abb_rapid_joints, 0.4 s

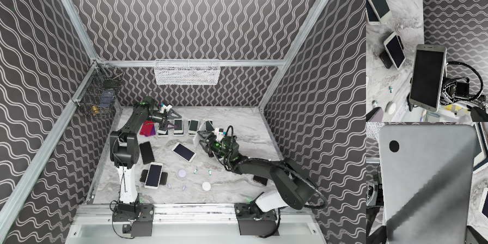R joints 34 86 32 45 -14 84, 337 -37 191, 67 73 -15, -6 -15 -99, 78. L joints -8 119 106 -62 73 -14, 413 90 233, -3 -95 -31, -2 -31 95, 89. Camera -116 61 900, 62 -1 -78, -1 -100 0
T_ROB_R: MoveAbsJ [34.0,86.1,32.3,45.0,-14.4,84.2], vmax, fine, tool0;
T_ROB_R: g_MoveTo 78.3;
T_ROB_L: MoveAbsJ [-8.3,119.5,105.7,-61.9,72.7,-14.0], vmax, fine, tool0;
T_ROB_L: g_MoveTo 88.9;

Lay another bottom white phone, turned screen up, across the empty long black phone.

T_ROB_R: MoveAbsJ [34.3,97.4,32.3,69.2,-20.6,102.0], vmax, fine, tool0;
T_ROB_R: g_MoveTo 37.4;
T_ROB_L: MoveAbsJ [-11.6,116.3,92.8,-41.7,80.8,-29.9], vmax, fine, tool0;
T_ROB_L: g_MoveTo 90.1;
